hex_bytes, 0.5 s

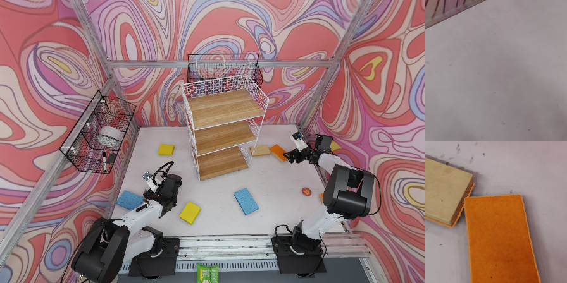R 425 766 568, -28 66 70, 89 -10 45, 91. L -289 793 391, -61 47 64, 68 -12 73, 91. Camera 884, 0 77 64, 100 0 0

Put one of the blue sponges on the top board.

7D78177BE8BF7797CF0007485F87C3A1D7D576E000
